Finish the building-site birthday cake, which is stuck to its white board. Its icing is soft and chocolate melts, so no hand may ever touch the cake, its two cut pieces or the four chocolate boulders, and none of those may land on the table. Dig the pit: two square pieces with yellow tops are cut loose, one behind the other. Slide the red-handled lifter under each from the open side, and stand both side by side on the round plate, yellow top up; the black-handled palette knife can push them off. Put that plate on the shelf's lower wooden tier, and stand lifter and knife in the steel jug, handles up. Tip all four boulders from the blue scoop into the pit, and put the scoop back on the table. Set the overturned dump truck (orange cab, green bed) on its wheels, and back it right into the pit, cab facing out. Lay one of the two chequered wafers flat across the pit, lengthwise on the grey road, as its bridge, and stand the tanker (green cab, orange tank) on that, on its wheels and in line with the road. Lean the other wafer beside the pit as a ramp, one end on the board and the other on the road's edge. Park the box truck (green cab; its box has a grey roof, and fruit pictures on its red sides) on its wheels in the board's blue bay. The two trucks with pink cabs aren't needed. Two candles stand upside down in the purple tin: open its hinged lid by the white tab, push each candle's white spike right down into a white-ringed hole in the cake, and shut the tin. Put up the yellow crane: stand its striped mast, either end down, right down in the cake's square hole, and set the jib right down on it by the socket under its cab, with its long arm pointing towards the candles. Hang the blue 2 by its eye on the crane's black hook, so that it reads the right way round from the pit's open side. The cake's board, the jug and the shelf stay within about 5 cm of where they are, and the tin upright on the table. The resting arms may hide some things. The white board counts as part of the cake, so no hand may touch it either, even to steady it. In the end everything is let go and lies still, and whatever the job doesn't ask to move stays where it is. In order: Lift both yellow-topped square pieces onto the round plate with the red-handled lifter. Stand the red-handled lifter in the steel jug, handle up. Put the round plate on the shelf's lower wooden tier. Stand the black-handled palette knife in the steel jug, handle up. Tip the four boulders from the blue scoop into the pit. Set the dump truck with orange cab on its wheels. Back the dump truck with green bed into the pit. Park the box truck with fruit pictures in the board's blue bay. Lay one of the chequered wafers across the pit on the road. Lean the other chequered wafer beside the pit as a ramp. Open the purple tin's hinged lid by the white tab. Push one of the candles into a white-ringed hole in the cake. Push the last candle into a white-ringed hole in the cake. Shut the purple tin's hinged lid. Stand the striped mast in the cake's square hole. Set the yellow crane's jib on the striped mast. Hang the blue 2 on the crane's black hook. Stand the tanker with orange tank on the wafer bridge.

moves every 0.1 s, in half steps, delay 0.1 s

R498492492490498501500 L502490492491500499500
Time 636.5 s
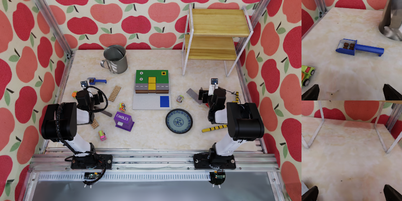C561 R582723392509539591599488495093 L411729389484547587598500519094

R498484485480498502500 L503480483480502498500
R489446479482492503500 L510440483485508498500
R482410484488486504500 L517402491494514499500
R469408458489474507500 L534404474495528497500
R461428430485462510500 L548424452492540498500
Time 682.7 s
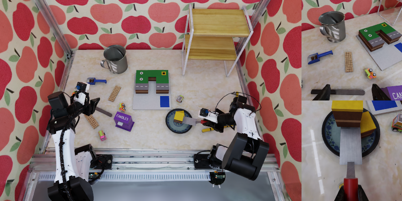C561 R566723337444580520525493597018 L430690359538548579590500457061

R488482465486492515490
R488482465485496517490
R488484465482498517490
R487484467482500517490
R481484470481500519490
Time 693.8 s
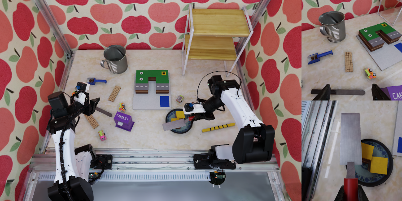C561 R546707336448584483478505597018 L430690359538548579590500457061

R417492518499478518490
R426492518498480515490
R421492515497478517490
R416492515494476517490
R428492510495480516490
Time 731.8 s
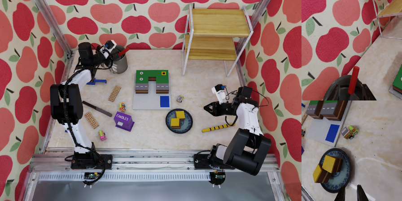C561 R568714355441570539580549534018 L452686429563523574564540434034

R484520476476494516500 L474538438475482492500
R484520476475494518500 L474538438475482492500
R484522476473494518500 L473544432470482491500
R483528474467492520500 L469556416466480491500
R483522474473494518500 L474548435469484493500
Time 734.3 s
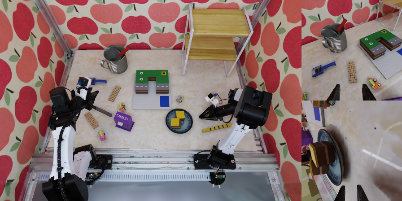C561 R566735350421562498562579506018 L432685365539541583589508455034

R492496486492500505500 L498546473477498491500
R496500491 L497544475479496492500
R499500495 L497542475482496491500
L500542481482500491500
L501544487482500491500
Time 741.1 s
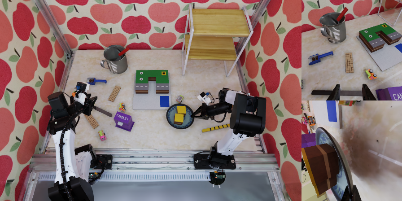C561 R553729350421561499561580501004 L430690360537547580591501458034

R525466541502544501497
R525470541502544501497
R525470541501544503497
R527472544501546503497
R529470545503546502497
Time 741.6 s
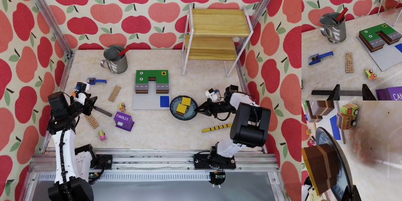C561 R558723356423562517560579485004 L430690360537547580591501458034

R530470546504546500497
R531468549505546499497
R535468551505546499497
R537470551507548497497
R541472553506548494497
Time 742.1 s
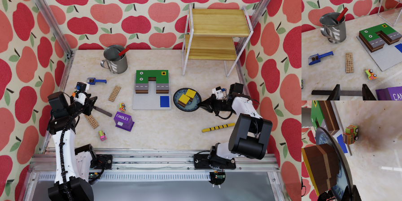C561 R561716361429561536552579468004 L430690360537547580591501458034

R544470555508548491497
R546468558510548492497
R548466559511550490497
R548464559512550488497
R550462561513552489497
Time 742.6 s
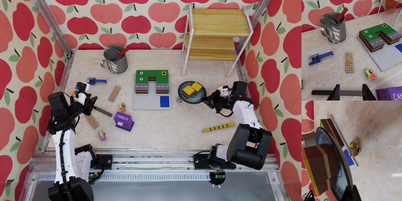C561 R565711367440563550542578453004 L430690360537547580591501458034

R550458561514552488497
R553456563516552489497
R553452563516552489497
R556448566517552487497
R556440569520554486497
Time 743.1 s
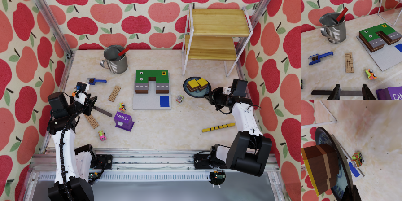C561 R569709371454567559530574439004 L430690360537547580591501458034

R559428573524554484497
R563416578528556484497
R564410580531556484497
R564408580531556484497
R565408579531556484497
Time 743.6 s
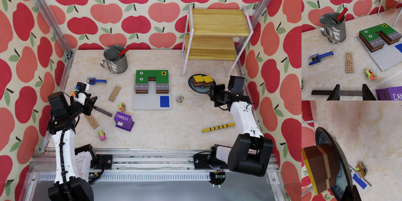C561 R573707375471572563516569429004 L430690360537547580591501458034

R566408577531556484497
R564412576530556485497
R559416573529554487497
R550422568529546487497
R544424562531538488497
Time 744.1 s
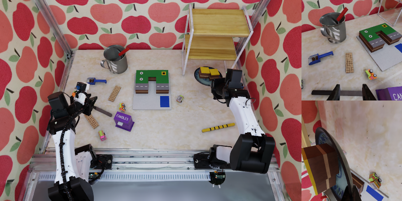C561 R577701381488572568505569428004 L430690360537547580591501458034

R541430553530530490497
R539434547530524490497
R537436543530520490497
R534438544530518490497
R534438544531518488497
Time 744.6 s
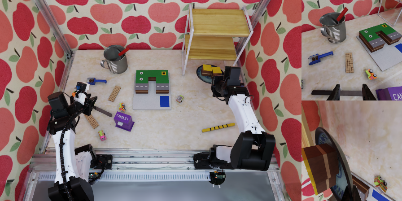C561 R579699383495573569499569427004 L430690360537547580591501458034

R534436544531516488497
R531440542530514490497
R523444540527512490497
R517454534523508493497
R511464528519504495497
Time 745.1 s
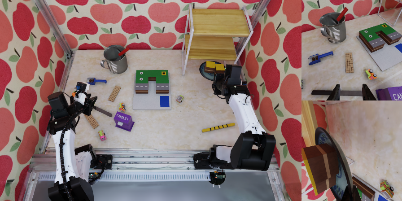C561 R582695386501569572497572431004 L430690360537547580591501458034

R505474522515502498497
R501482514513500498497
R499488509507500500497
R498496503
hold
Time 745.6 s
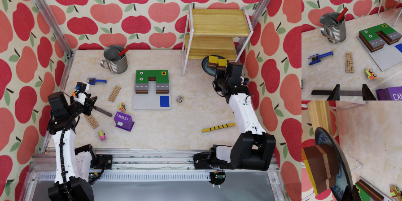C561 R583691389504563577497577437004 L430690360537547580591501458034

R498504496
R498504496
R498504496
R498504496
R498504496
R498504496
R499504497
R499504497
R499504497
R499504497
R499496521503500499497
R502490543
R504492570
R504490591
R505486596507500500497
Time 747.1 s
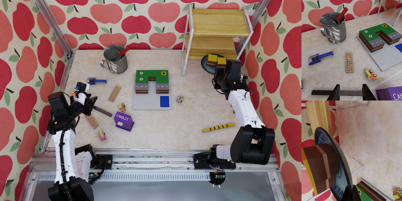C561 R583692394504565576497576435004 L430690360537547580591501458034

R503486595507500500497
R506486595505500499497
R504490594
R504492594
R502494593
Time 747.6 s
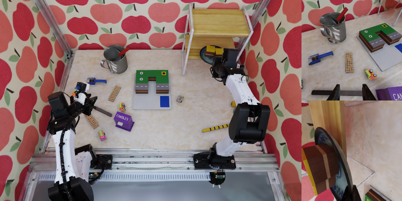C561 R584693411503565576497576435004 L430690360537547580591501458034

R504494594
R505492589
R505494561
R505502550
R505508543
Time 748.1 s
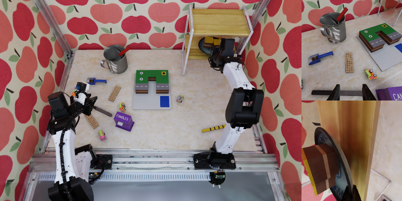C561 R584693427503563578498578437004 L430690360537547580591501458034

R505508538
R505518534
R505520526
R506518529
R504512524
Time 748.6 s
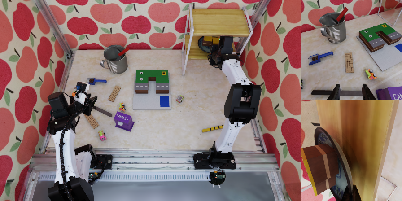C561 R584695432502563577497577437004 L430690360537547580591501458034

R504510521
R505510519
R505512522
R505510522
R506512518
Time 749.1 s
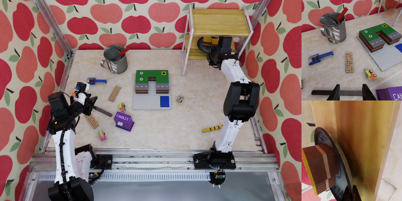C561 R584698434502564577497577436004 L430690360537547580591501458034

R504514512
R504514512
R505514510
R505516508
R505518508
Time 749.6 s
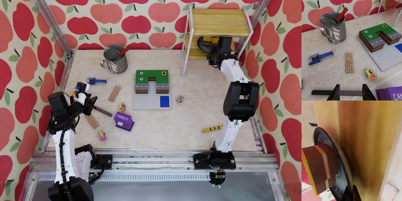C561 R584697435502563578497578437004 L430690360537547580591501458034

R505518508
R505518508
R503516507
R502510504
R502508501
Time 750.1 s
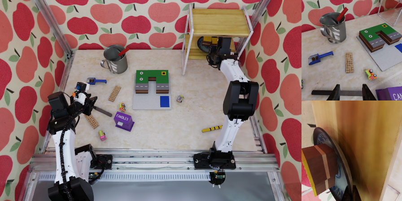C561 R585699435503563578497578437004 L430690360537547580591501458034

R501506498
R501506498
R501506498
R501506498
R501506498
R499506497
R499506497
R501506498
R499506497
R499506497
R501506498
R501506498
R501504498
R499504497
R499504497
R499504497
R501502498498500499525
R500500500500500500525
R500500500500500500518
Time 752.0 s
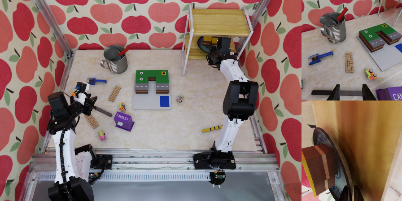C561 R585698436504562579497579438018 L430690360537547580591501458034

R499508495
R498506485
R498506476
R499504462
R498500452
R498500452493500500500
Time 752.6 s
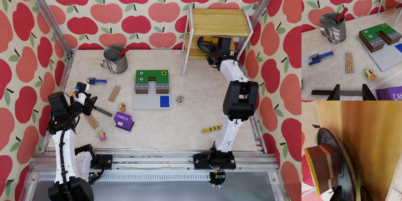C561 R585698436504560580498580440027 L430690360537547580591501458034

R498500452493500500500
R498498457493500500500
R499496455493500500500
R498494457495500501500
R498492457
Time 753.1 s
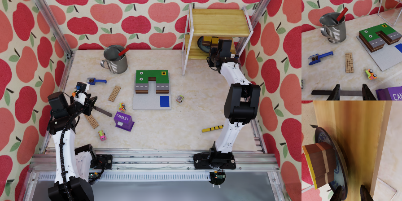C561 R585698432505561579497579439027 L430690360537547580591501458034

R498488457
R500488465
R499488471
R500486477
R500480481
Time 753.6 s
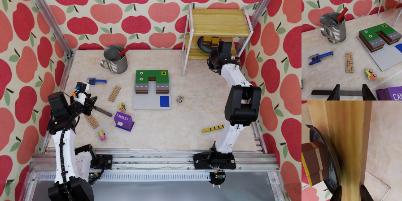C561 R585699428504563577497577437027 L430690360537547580591501458034

R501476482
R499476483
R498474487
R497478493
R499490497
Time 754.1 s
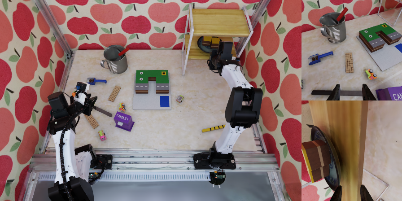C561 R584697426504563578497578437027 L430690360537547580591501458034

hold
R498506499
R497504501
R497504501
R497504501
R497504501
hold
R498500476 L490508505492488498500
R499496451498500499500 L479518511486474496500
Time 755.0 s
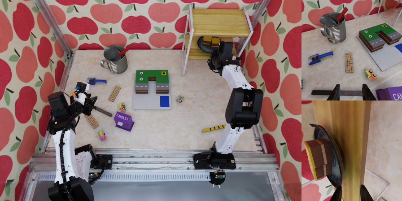C561 R584696425504563578497578437027 L430690360537547580591500458034

R497482428500496496500 L473522514483468494500
R494456424510494492500 L468524514483464494500
R492452432515484483500 L465524516483464494500
R491462441516476474500 L467522515484464495500
R491474457515468467500 L464524518480460495500
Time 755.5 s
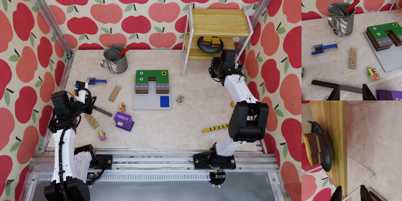C561 R583694410503562578502578437027 L427694361527554580596493472034

R490482466517464461500 L463526519478454494500
R489484468518462459500 L459528522475450492517
R489482468519460458500 L456522523475448492517
R489480468520460456500 L454516521476446493509
R489480468520460456500 L455516520476446493500
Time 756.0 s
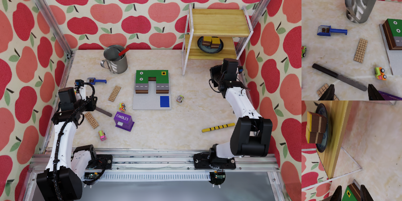C561 R580694399498558581531578445027 L423703364513568572599484497050

R489484468519458458500 L457518516476446493500
R489486468519458458500 L457522516474444493500
R487484467519458458500 L458524515474446493500
R486484466519458458500 L458524512473446495500
R484484465520458459500 L457526509473446495500
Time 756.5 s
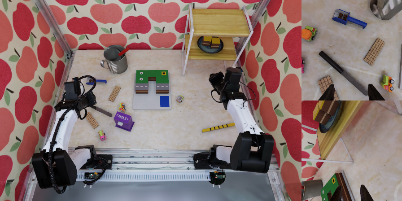C561 R578694389491554584560570461027 L418709368499580561594480528050

R485488463519458458500 L460526508471446494500
R483492462518456459500 L460528508471446494500
R483492462516456458500 L459528506469446493500
R483496459515456460500 L461528502468448495500
R482502456513456459500 L462530501468448495500
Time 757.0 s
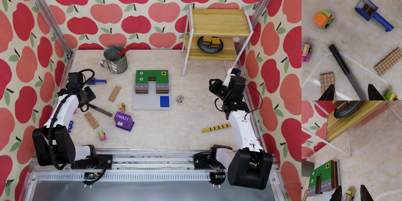C561 R576692381482548586582556485027 L413715372489590543580482557050

R481506454510456460500 L464530497465448495500
R480506453510456460500 L462532493464446494500
R478506452509456461500 L458532496465448495500
R478506452509456461500 L457532497467448496500
R480508453508458463500 L461528495471458499500
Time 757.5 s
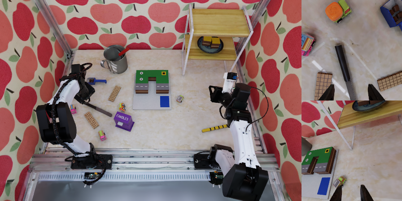C561 R573691371474546585593534511027 L409722376487597523560489579050

R479512457506460466500 L466522491476466502500
R481514463502466473500 L472514485479476504500
R484514469502470478500 L476508481484484504500
R488510474502476480500 L480504479485488505500
R490506478504478481500 L483502478487492506500
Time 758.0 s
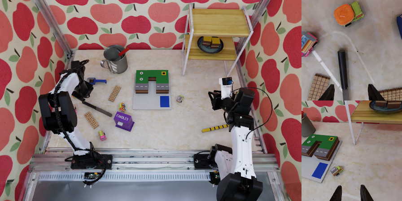C561 R572691364467547582594514530027 L406725379487598513548494588050

R490504478506480483500 L483502478487494506500
R492504486502484489500 L484502481489494507500
R495504485502486489500 L484502481489494507500
R497504486501488491500 L484502483490496505500
R497500489501490494500 L489502487493496503500
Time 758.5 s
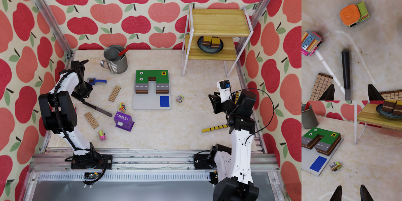C561 R571690361465547581592502538027 L405725378486598510546498589050

R497500493499492497500 L494502491
R495500497497494501500 L499500495
R496500500 L501500498
R496498500
R496496500
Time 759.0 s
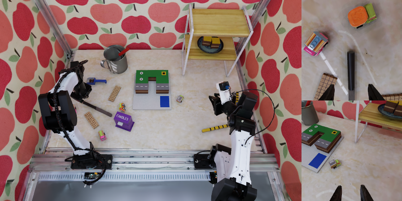C561 R571691359465547581591499541027 L404725376484599507544500590050

R497496501
R499494502
R501492503
R501492503
R501494503
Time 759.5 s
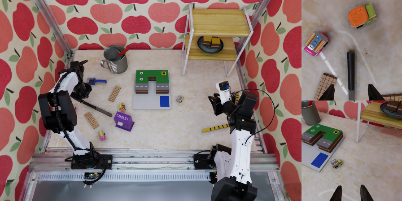C561 R571691359463548580591501542027 L404725376484599507544500590050

hold
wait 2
L496526507503502499500
L493548512504502500500
L491562515506502501500
L493550512
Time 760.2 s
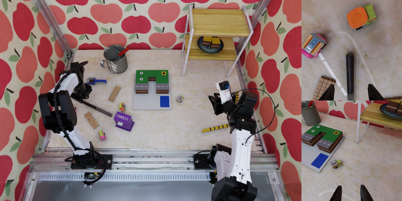C561 R571690360463547580591500542027 L403727377484598509544499590050

L493542512503502499500
L494534510
L495538504
L499540497
L499530497496504500500
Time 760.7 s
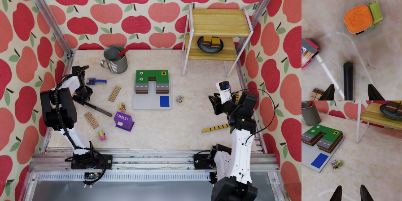C561 R571690360463547580591500542027 L402735378484598510543498590050

L498526499
L499526497
L499528495496502500500
L498530492494502499500
L498528492494502499500
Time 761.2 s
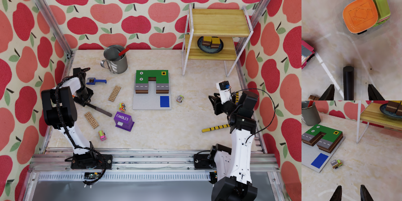C561 R571690360463547580591500542027 L402739378484598510543498590050

L498524492
L500518493
L500514496
L501514494
L501514494
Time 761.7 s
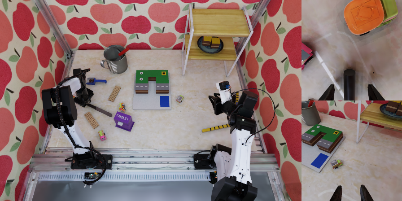C561 R571690360463547580591500542027 L402740378484598509543499590050

L501512494
L500508496
hold
hold
hold
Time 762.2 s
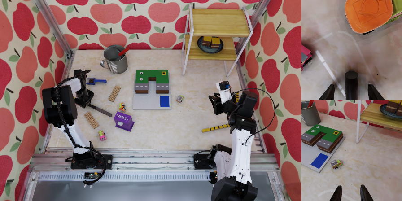C561 R571690360463547580591500542027 L402742377484598507544500590050

hold
L502500501500500500460
L502500501500500500460
L500500500500500500470
L500500500500500500486
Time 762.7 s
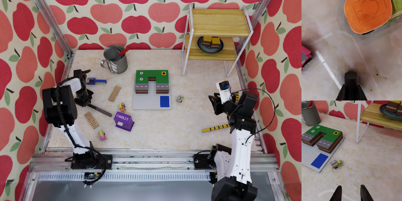C561 R571690360463547580591500542027 L402742377484598507544500590016

L500500500500500500486
L502500501500500500486
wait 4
L501478494497500501490
L501454487493500500490
L502420497499500506490
L500386516507500511490
L497354540521498520490
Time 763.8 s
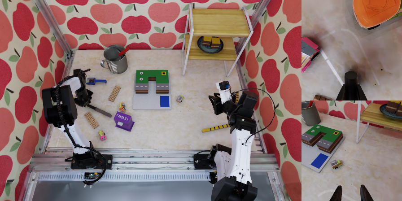C561 R571690360463547580591500542027 L402739375485599503544504589016

L499336556531498526490
L501332557535500528490
L502336555532498529490
L498338553532498529490
L499336556534498530490
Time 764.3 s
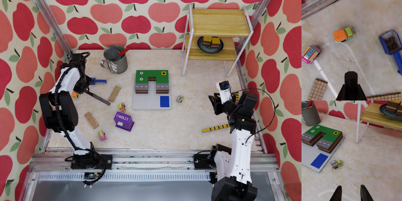C561 R571690360463547580591500542027 L403714387473594520546495588016

L498336553534498530490
L500332551535498531490
L498334553535498531490
L498340553532498531490
L496346556532496531490
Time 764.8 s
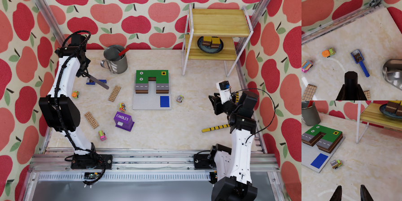C561 R571690360463547580591500542027 L405688398462584538550484585016

L498348557532496531490
L498358564536496533490
L499366572538496537490
L500404577536498541490
L503432584535496542490
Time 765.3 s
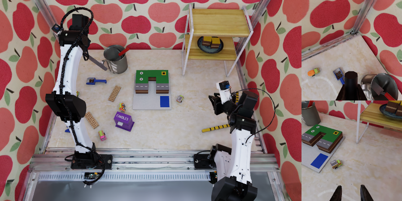C561 R571690360463547580591500542027 L407662414449566555554474580016

L503448576533496539490
L505454585537496536490
L506456590538498537490
L507454589541498536490
L512454584540498534490
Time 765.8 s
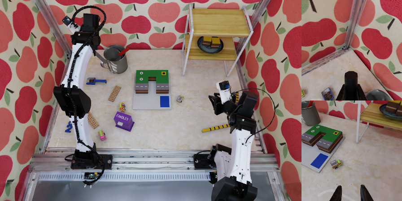C561 R571690360463547580591500542027 L410663429439548563561478576016

L512450573538498530490
L510446560536498526490
L509446547533496522490
L506444529527496517490
L505450522525496513490
